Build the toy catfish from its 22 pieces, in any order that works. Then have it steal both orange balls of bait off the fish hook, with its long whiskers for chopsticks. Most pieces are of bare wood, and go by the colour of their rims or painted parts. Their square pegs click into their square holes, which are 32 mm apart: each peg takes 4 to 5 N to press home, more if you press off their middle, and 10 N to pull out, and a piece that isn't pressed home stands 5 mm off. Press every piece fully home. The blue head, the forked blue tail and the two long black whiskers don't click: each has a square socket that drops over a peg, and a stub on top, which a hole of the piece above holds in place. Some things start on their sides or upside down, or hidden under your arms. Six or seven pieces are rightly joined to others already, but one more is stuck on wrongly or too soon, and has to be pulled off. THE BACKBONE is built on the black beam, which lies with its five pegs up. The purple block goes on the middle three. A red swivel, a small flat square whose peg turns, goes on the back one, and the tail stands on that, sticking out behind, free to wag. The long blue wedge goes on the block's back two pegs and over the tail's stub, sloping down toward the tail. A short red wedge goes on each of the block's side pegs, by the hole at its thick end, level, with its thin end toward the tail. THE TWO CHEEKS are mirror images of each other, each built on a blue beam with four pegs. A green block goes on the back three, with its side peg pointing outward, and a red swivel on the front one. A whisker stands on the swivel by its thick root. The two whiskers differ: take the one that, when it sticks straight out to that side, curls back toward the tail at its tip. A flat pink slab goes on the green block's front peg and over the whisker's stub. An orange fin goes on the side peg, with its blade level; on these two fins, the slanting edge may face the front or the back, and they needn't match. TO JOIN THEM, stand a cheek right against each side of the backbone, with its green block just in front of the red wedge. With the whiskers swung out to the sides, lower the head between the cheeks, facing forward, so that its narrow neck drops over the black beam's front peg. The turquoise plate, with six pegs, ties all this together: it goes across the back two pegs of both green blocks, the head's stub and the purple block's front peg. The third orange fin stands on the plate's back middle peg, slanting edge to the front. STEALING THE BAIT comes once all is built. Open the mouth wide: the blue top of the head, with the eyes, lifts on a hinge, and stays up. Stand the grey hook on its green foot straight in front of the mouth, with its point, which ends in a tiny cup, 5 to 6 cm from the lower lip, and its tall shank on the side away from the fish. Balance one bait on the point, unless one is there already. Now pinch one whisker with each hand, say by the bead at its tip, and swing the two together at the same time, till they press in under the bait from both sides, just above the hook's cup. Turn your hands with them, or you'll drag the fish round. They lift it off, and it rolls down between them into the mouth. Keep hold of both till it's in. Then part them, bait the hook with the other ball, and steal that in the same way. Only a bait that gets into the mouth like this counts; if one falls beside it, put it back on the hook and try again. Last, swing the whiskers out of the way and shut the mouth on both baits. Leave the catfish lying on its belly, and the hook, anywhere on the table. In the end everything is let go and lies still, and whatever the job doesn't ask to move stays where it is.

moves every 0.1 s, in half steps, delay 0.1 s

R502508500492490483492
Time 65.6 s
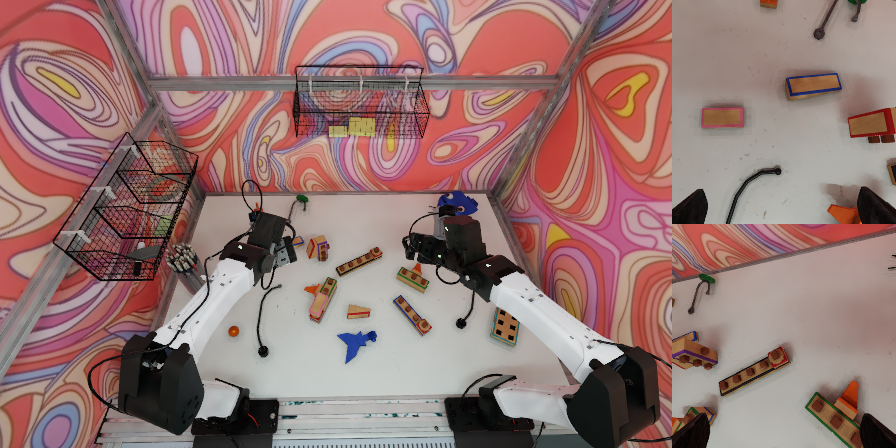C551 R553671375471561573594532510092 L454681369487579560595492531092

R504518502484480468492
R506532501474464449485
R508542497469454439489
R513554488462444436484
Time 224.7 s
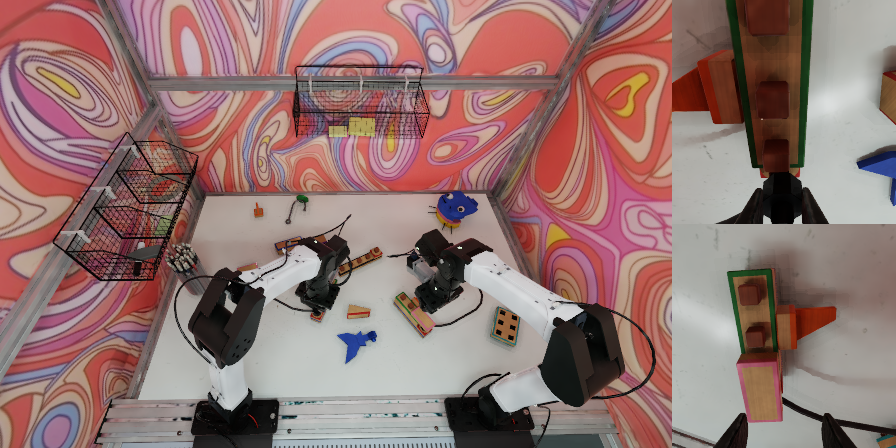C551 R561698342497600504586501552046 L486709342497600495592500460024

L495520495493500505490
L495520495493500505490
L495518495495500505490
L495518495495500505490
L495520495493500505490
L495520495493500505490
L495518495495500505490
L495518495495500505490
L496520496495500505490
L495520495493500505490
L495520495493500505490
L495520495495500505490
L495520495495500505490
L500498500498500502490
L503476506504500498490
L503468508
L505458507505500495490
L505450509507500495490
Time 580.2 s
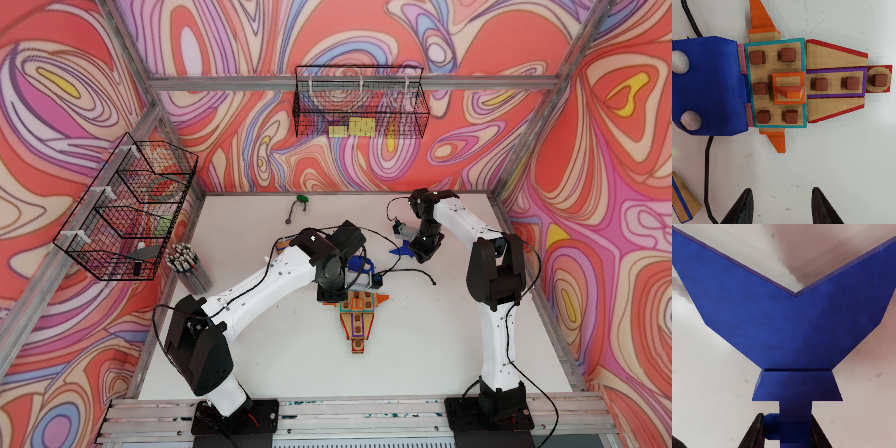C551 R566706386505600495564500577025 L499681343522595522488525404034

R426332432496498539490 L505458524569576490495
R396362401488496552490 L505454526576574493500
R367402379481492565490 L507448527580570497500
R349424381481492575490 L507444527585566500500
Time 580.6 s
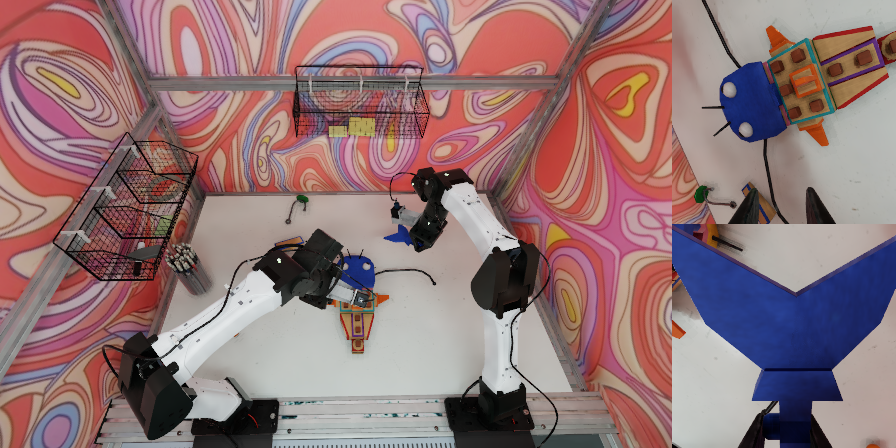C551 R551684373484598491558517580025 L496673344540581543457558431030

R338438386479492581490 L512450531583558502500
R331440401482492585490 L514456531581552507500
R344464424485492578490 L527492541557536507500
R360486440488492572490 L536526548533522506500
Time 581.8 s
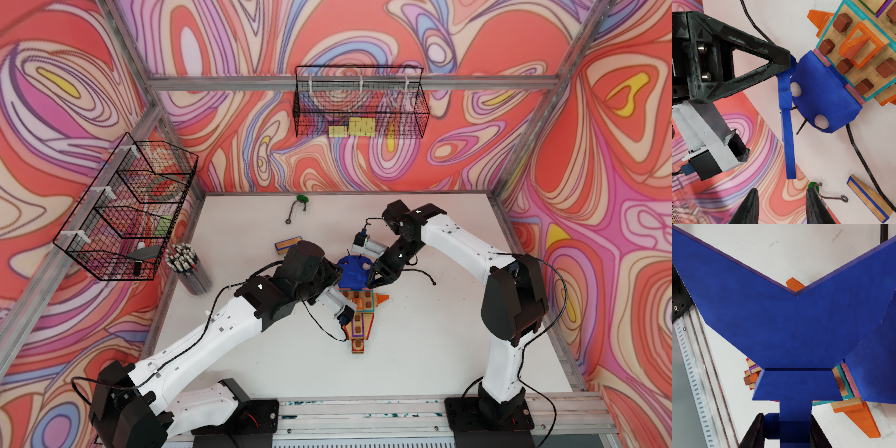C551 R520689351445578472535553577025 L499670350551563558441575470030

R485482506501502512490 L509514507
R485484506501502512490 L509514507
R485484506501502512490 L507514507
R484484504501502512490 L505514505
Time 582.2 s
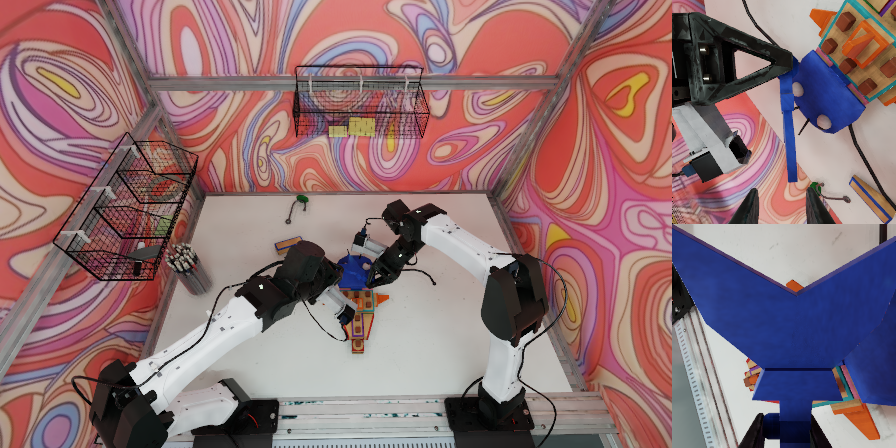C551 R520688351444578472535553577025 L500670351551563558441575471030

R484484504501502512490 L502506504
R484484504501502512490
R484482504501502512490
R484482504501502512490 L500504500
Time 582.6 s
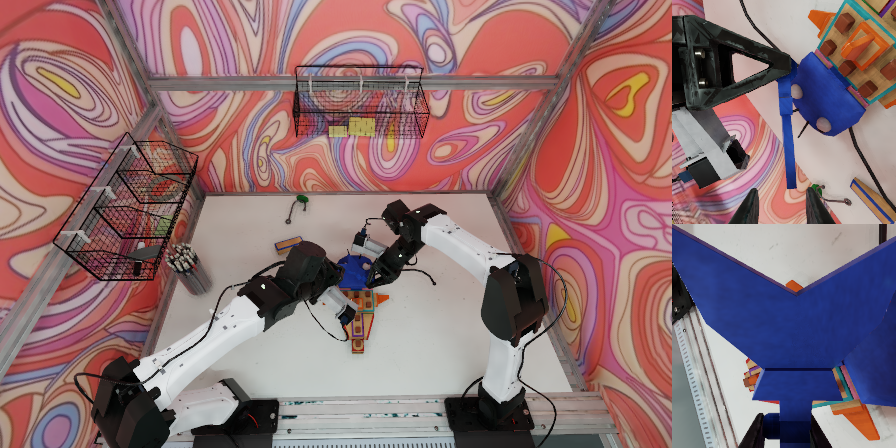C551 R520688351444578472535553577025 L500671351552563558441575472030

R488484503501502510490 L500504500
R490484503501502508490 L500504500
R490486503501502508490 L500504500
R490486503501502508490 L500504500
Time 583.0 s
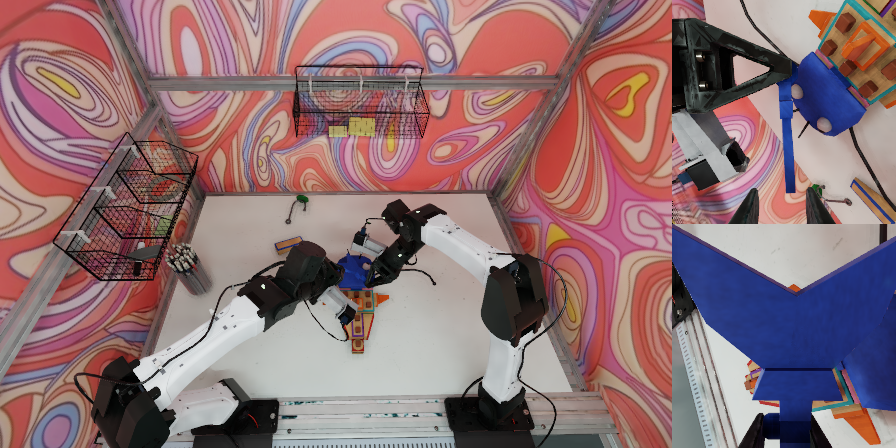C551 R520688352443577472535553577025 L500671351552563558441575472030

R490486503501502508490 L500504500
R490486501501502508490 L500504500
R490486501501502508490
R492486501501500506490
R494486501501500506490
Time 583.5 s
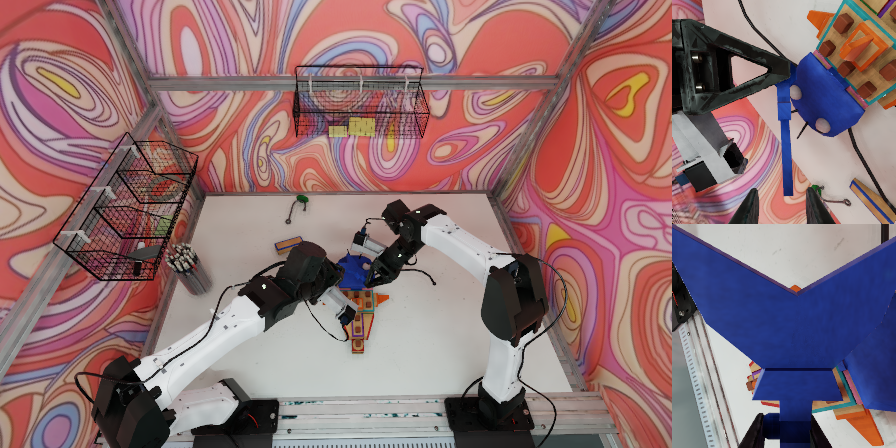C551 R519688351442577472535554577025 L500671351552563558440575471030

R494486503501500506490
R492486503503500506490
R493486505503500506490
R493486505503500506490
R493486505503500506490
R493486505503500506490
R495486505503500506490
R495488505503500506490
R495488505
R495490505
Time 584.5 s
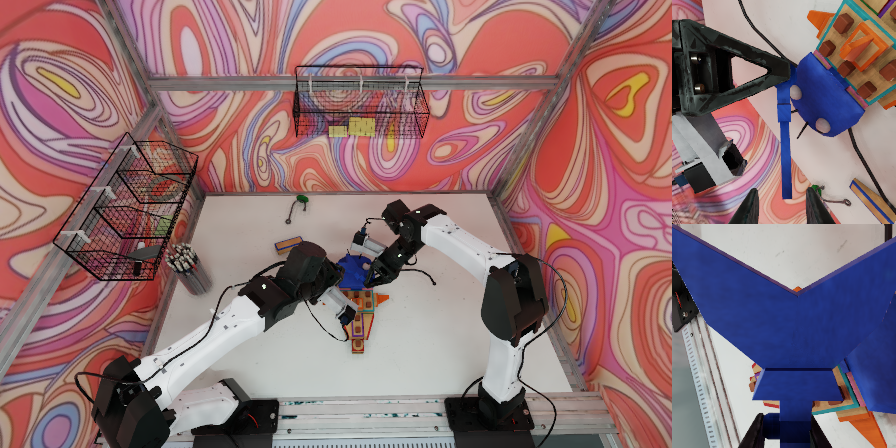C551 R519688351441576471534555576025 L500671351552563558441575471030

R497490506
R496490504
R496490504
R497490506
R496490504
R496490504
R497490506
R496490504
R497490506 L510514513
R497490506 L521526526
R497490506 L528536535502500498500
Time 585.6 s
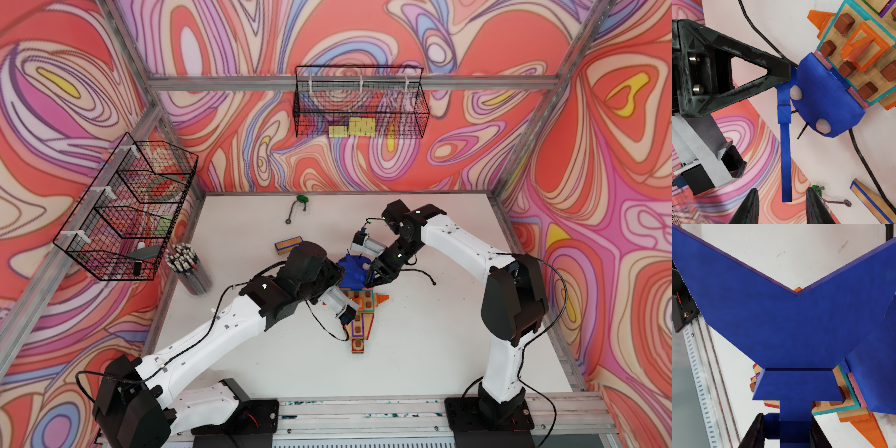C551 R519688351441576471534555576025 L502675353551564557440574471029

R497490506 L530534537
R497490506 L523514527505500495500
R496492504 L524500529507500493500
R498492504 L523496527507500493500
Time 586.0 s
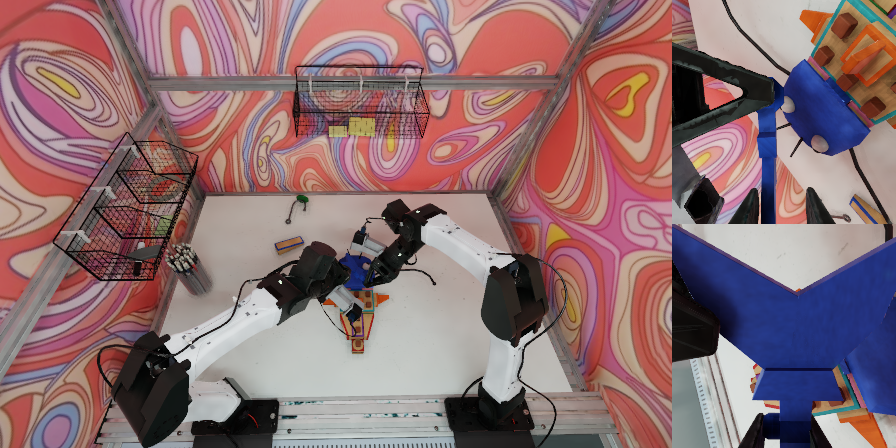C551 R519687351441575472533555577025 L505680356551564557440574471029

R500494502 L523498527505500495500
R500494502 L516496520
R500496502 L516488518505500495500
R500496502 L516480520507500493500
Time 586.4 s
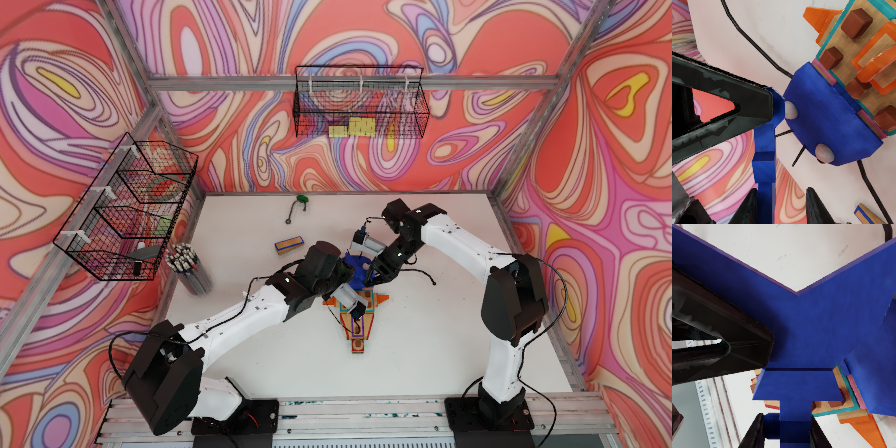C551 R519687351441575472533555577025 L507683359551564557440574471029

R500496502 L519482522505500493500
L512486517504500496500
R500496500 L507486511
L505486507
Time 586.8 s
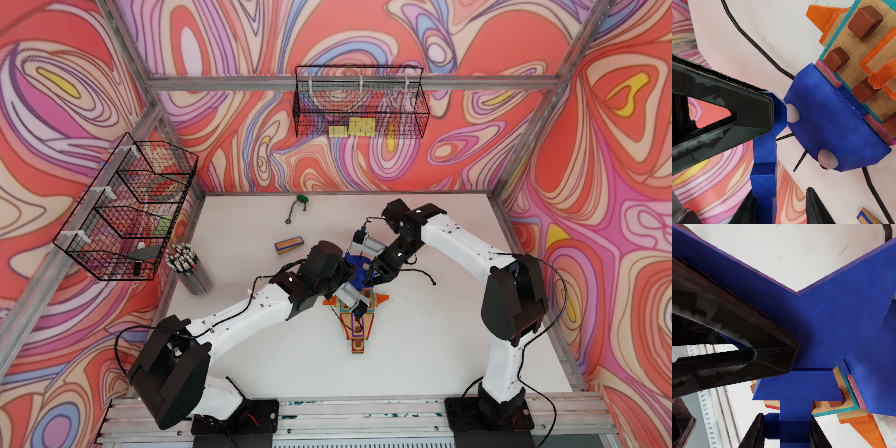C551 R519687351441575472533555577025 L508684360551564558440575471029

L505486507
L503488506
L502490504
L502492504
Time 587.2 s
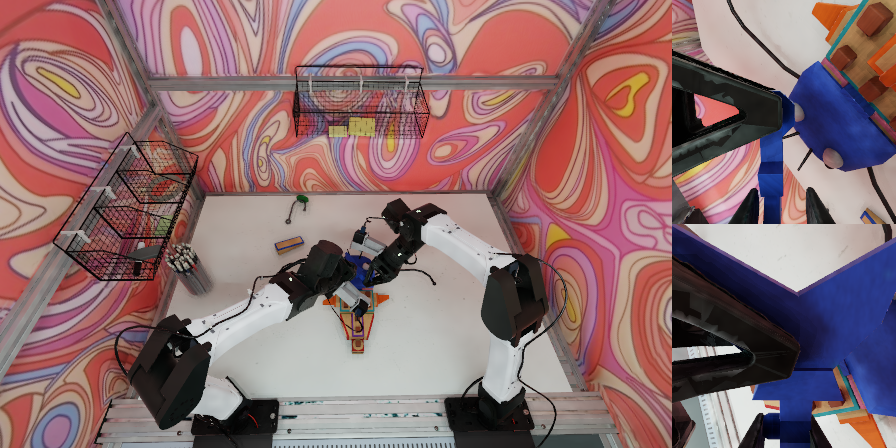C551 R518687352441575472533555577025 L509683361552562558441576472029

L502492504
L502492504
L500492502
L502492502
L502492502
L502492504
L502492504
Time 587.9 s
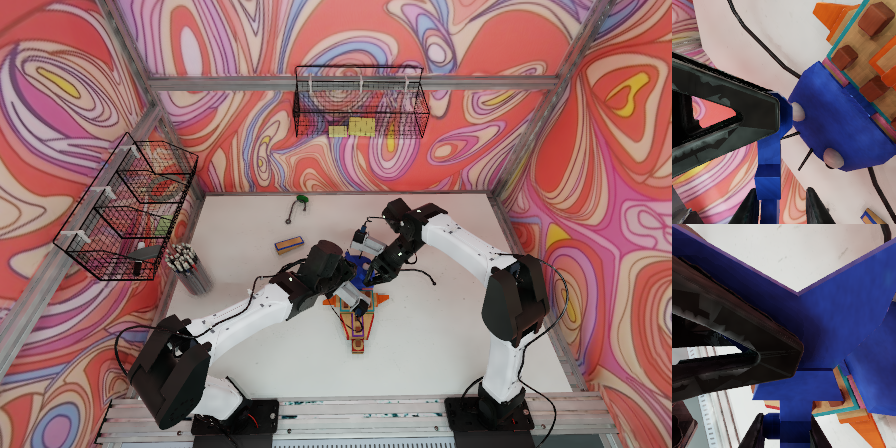C551 R518686352440575472533555577025 L509683360552563558441575472029

L500492504
L500492502
L500486504502500502500
L499480506
L499480506
L499480506
L499478508
L499480508
L499478508
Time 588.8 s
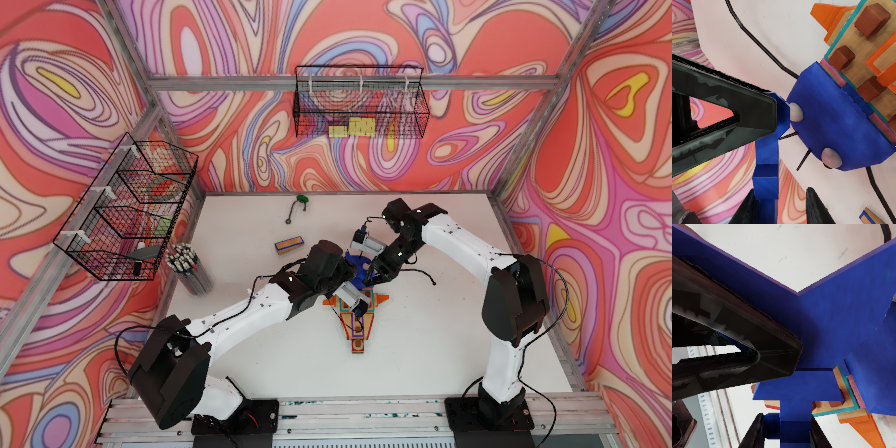C551 R518686352440575472533555577025 L509683360552563558441575471029

L499478508
L499478508
L499478508
L499478508
L501482506
L500490502
